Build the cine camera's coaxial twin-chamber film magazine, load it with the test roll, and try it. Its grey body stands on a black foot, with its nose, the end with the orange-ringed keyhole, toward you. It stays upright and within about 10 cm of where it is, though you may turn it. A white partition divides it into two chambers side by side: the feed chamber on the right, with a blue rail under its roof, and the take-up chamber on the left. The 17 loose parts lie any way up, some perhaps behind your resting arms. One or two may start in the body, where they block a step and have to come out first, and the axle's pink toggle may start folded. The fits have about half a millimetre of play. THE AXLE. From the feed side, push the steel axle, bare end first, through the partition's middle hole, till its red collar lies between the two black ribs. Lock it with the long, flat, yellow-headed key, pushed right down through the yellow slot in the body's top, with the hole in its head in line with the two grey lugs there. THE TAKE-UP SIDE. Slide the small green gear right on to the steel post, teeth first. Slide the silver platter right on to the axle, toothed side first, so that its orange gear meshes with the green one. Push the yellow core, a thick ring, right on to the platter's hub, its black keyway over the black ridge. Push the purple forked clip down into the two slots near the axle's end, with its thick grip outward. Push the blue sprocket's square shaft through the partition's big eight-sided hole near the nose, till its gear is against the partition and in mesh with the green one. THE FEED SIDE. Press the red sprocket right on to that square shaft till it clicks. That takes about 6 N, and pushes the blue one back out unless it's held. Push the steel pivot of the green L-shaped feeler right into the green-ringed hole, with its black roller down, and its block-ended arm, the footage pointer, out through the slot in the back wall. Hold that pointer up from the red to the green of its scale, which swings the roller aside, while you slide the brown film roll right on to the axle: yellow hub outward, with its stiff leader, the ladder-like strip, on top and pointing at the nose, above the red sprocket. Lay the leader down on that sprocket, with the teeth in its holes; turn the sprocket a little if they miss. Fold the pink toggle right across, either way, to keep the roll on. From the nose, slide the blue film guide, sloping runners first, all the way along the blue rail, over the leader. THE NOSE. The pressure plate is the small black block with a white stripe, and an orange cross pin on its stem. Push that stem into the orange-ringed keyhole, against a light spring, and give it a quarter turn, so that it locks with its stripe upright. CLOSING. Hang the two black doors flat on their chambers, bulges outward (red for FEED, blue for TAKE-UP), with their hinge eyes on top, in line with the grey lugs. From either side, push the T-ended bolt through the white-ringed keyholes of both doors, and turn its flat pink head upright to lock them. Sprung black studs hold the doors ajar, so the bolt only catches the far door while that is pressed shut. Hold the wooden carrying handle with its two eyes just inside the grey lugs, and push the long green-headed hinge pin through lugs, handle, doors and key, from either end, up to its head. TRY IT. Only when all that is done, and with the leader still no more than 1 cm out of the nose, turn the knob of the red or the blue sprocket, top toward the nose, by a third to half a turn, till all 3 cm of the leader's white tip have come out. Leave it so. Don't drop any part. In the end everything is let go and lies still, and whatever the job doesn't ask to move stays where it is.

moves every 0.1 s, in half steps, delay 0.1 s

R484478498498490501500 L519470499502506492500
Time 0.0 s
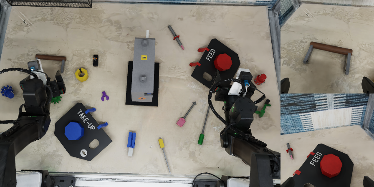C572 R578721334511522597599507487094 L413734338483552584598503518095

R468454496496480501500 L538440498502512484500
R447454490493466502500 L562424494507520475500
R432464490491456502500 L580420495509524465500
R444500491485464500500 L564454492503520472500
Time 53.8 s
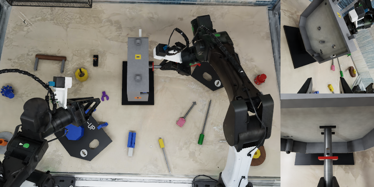C572 R518721341429570500500500600012 L465703305576535554557425467034

R485502500
R491500502
R494502500
R496502501
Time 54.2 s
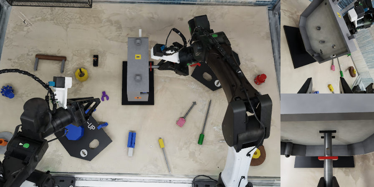C572 R517721341429570500500500600012 L465703305576535554557425467034

R496500501
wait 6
R489500501
R479500501
R471500500
R469500500
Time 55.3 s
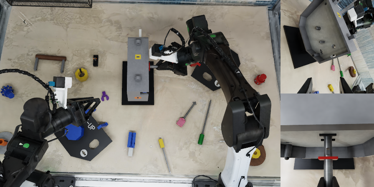C572 R515721341429571500501500600012 L465703305576535554557425467034

R467500501
R465500501
R461502500
R456502501
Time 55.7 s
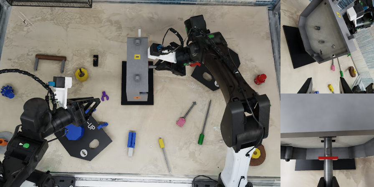C572 R514721341430571500502501600012 L465703305576535554557425467034

R458502501
R463502500
R467502501
R471502500
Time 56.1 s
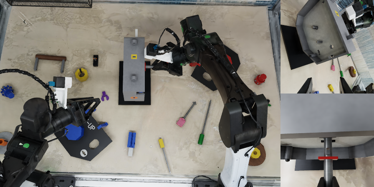C572 R512721341430571501502501600012 L465703305576535554557425467034

R473502501
R475502500
R475502502
R475502502
R477502500
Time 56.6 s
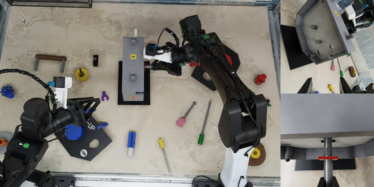C572 R511721341430571500502501600012 L465703305576535554557425467034

R482502499
R484502500
R486502498
R488500499
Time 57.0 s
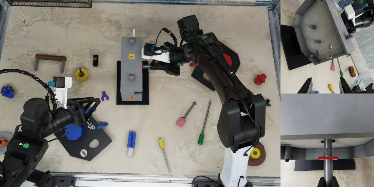C572 R509721341430571501501500600012 L465703305576535554557425467034

R494500498
hold
R515498498
R523498498497504497490
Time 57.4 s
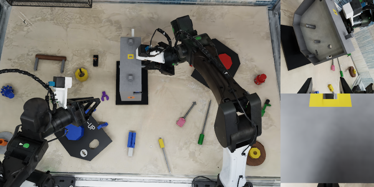C572 R505721341429570501498497600012 L465703305576535554557425467034

R521498497497504497490
R520498495497504497490
R518498494
R514498495
R510498494
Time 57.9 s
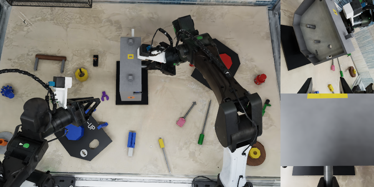C572 R506721341429570500500499600012 L465703305576535554557425467034

R505498495
R505498497
R503498497
hold
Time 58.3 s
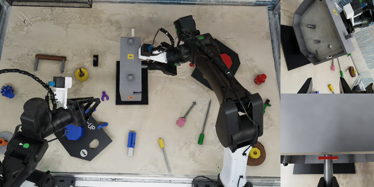C572 R507721341429570501500499600012 L465703305576535554557425467034

hold
hold
hold
R510500501
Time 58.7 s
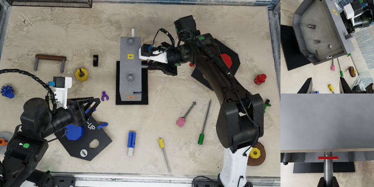C572 R507721341429571501500499600012 L465703305576535554557425467034

R518500503499502502490
R518500501
R520500501
R520500501
R518500501
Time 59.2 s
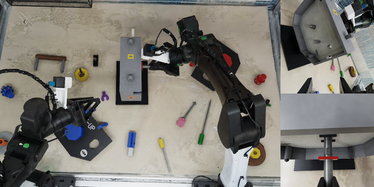C572 R510721341429570501501500600012 L465703305576535554557425467034

R520498501
R520498501
R518498503
R514500502
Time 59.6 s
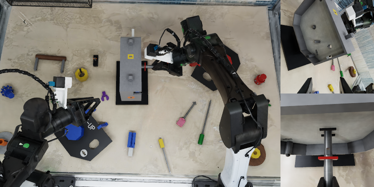C572 R512721341429570501502500600012 L465703305576535554557425467034

R508498502
R505498503
R503498503
R503498503
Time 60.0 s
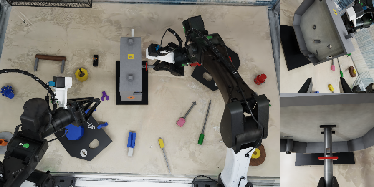C572 R513721341429570501501500600012 L465703305576535554557425467034

hold
hold
hold
R498498501
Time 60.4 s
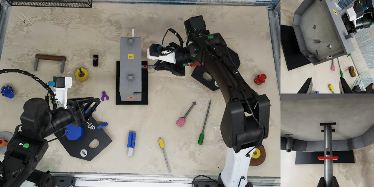C572 R514721341429570501501500600012 L465703305576535554557425467034

R487500501502498499490
R479500501
R477500500
R475500502502498499490
R470500502
R467500501
R462502502
R462502502
R465502501
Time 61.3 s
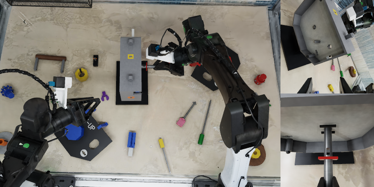C572 R513721341430571501501499600012 L465703305576535554557425467034

R465502501
R464502503
R464502503
R466502503
R466502503
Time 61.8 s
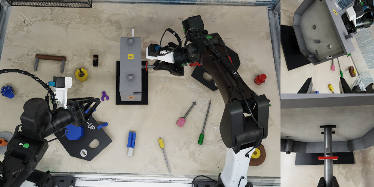C572 R513721341430571501501500600012 L465703305576535554557425467034

R468502502
R472504503
R481504503
R488504505
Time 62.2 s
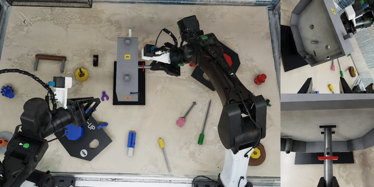C572 R510721341431572502501499600012 L465703305576535554557425467034

R493504504
R493504502
R493504502
R493504502
R493504502
R493502502
R503500503
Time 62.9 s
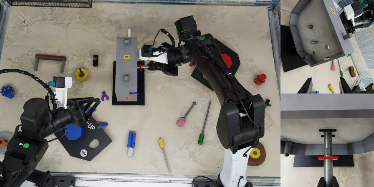C572 R506721341429571501499497600011 L465703305576535554557425467034

R520498501
R523498500
R521498499
R518498496
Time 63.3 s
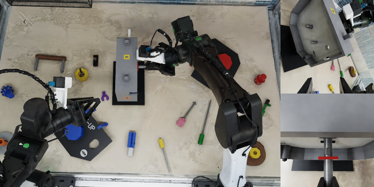C572 R506721341429570501499498600012 L465703305576535554557425467034

R513498497
R509498498
R504498499
R504498499
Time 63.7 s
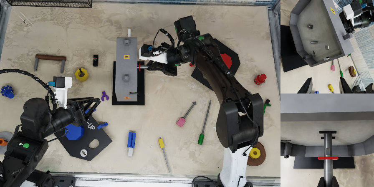C572 R507721341429570500500499600012 L465703305576535554557425467034

R504498499
R510498501
R516498502
R520496501
R516496502
R516496502
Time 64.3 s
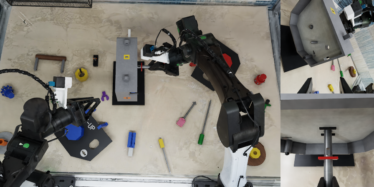C572 R509721341429570500500500600011 L465703305576535554557425467034

R518496503
R516496502
R512496501
R506496502
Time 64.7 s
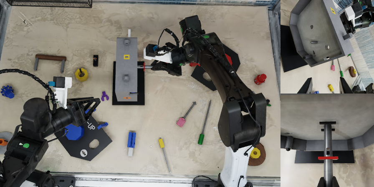C572 R511721341429570500500500600011 L465703305576535554557425467034

R503496503
R503496503
R503496503
R503496503
R503496503
R503496503
R501496502
R502496501
hold
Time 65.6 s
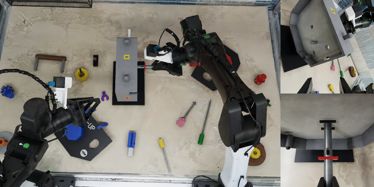C572 R512721341429571500499499600012 L465703305576535554557425467034

hold
hold
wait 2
R494498498499500502508
R489498495
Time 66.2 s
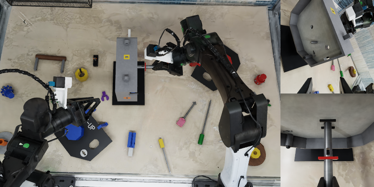C572 R512721341430571500500499600012 L465703305576535554557425467034

R490498497
R494498498
R488498499
R482498499
R475498500
R471500499
R473498499
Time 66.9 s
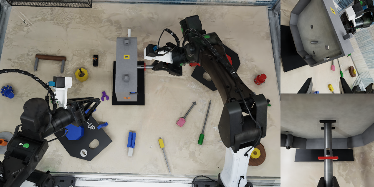C572 R511721341430572501500499600012 L465703305576535554557425467034

R473498501
R471498500
R473498501
R477498500
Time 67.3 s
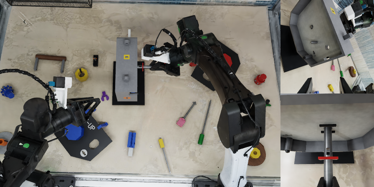C572 R509721341431572501501499600012 L465703305576535554557425467034

R479498501
R481498501
R481498501
R483498502
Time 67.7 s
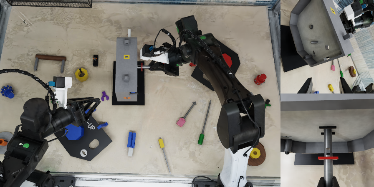C572 R509721341431572501501499600012 L465703305576535554557425467034

R483498502
R487498501
R491498502
R494498500
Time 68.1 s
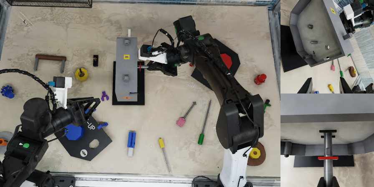C572 R508721341431572501501499600012 L465703305576535554557425467034

R496498501
R496500501
R496500501
hold
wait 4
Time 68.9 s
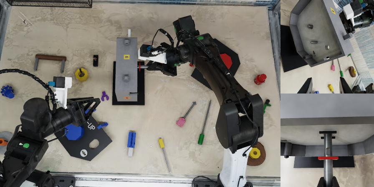C572 R507721341430572501500499600012 L465703305576535554557425467034

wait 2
R492498498
R484498498
R480498499
R475498500
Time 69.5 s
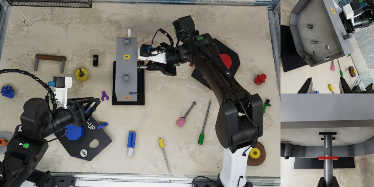C572 R506721341430571501500500600012 L465703305576535554557425467034

R478500498
R480500499
R480502499
R480502499
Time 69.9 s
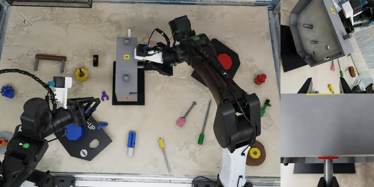C572 R504721341429570500500500600012 L465703305576535554557425467034

R482502499
R484502500
R485502500
R487502501
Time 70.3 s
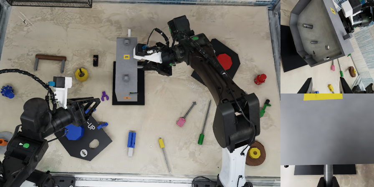C572 R503721341429570500501501600012 L465703305576535554557425467034

R488502499
R490502499
R492502500
R494502500
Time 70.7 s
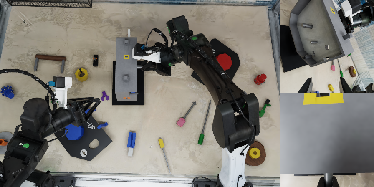C572 R502721341429571500501500600012 L465703305576535554557425467034

hold
hold
hold
hold
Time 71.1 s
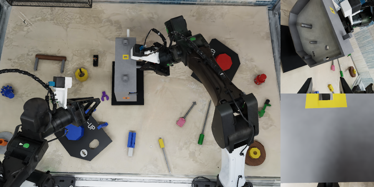C572 R501721341430571501500499600012 L465703305576535554557425467034

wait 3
R498502499
R494502498
R490502499
R488502499
R485500500
R484502500
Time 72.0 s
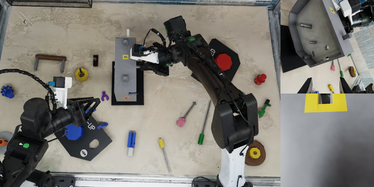C572 R500721341430571501501499600012 L465703305576535554557425467034

R484500500
R485500500
R487500501
R489500501
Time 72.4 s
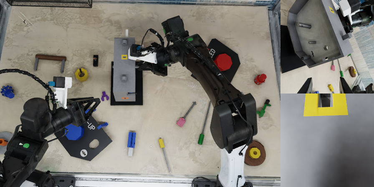C572 R499721341430571501501499600012 L465703305576535554557425467034

R492500500
R492500500
R494500500
R496502501
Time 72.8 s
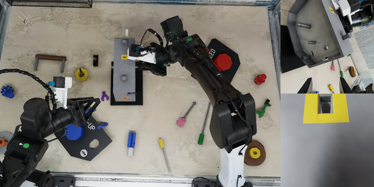C572 R498721341430571501501499600012 L465703305576535554557425467034

hold
hold
R508500500
R508500500
